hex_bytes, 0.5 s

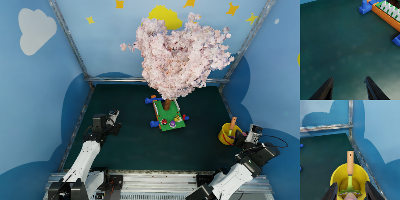R 507 672 331, 27 30 91, 96 0 -28, 43. L -198 747 425, 27 64 71, 93 0 -36, 47. Camera 870, 1 77 64, 100 -1 0

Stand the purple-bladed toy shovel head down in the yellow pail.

9147DE4E98327C07ED8258008008008008008007A3
